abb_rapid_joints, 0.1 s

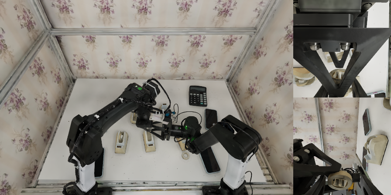R joints 33 108 30 77 -47 90, 266 20 153, 16 99 -1, -2 -1 -100, 57. L joints -40 107 99 -76 13 59, 266 35 168, -5 -23 -97, -99 17 1, 37. Camera -135 59 870, 64 -2 -77, -1 -100 1
T_ROB_R: MoveAbsJ [32.7,108.4,30.3,76.7,-47.4,90.2], vmax, fine, tool0;
T_ROB_R: g_MoveTo 56.9;
T_ROB_L: MoveAbsJ [-39.9,107.2,99.2,-75.6,12.7,59.3], vmax, fine, tool0;
T_ROB_L: g_MoveTo 36.7;

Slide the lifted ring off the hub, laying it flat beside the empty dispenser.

T_ROB_R: g_MoveTo 57.6;
T_ROB_L: MoveAbsJ [-39.8,107.2,98.8,-75.6,12.6,59.4], vmax, fine, tool0;
T_ROB_L: g_MoveTo 30.1;
